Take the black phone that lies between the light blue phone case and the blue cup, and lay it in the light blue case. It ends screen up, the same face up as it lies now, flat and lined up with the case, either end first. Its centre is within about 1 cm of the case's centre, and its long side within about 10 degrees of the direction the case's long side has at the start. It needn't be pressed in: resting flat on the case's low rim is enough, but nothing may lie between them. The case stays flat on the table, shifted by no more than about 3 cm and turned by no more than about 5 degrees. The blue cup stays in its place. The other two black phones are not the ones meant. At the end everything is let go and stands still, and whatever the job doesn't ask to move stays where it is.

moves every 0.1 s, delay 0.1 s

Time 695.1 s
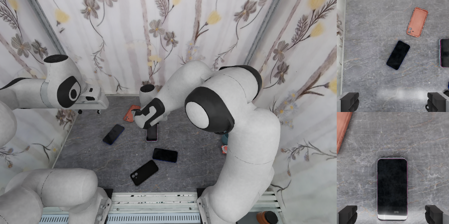C550 R481690384500600500600500503077e539566318 L413643365499600502600501503078e415559248

R500506499
R499503500
hold
hold
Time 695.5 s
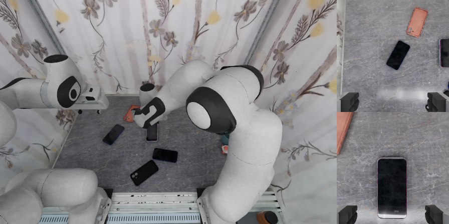C550 R481692384500600500600500503077e539565318 L413643365499600502600501503078e415559248

hold
hold
hold
hold
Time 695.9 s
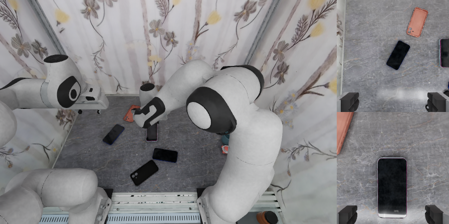C550 R481692384500600499600500503077e539565317 L413643365499600502600501503078e415559248

hold
hold
hold
hold
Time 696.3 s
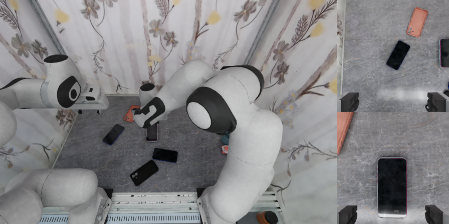C550 R481692384500600499600500503077e539565317 L413643365499600502600501503078e415559248

hold
hold
hold
hold
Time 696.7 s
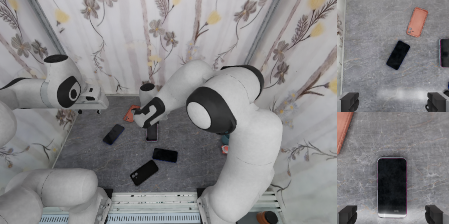C550 R481692384500600499600500503077e539565317 L413643365499600502600501503078e415559248

done
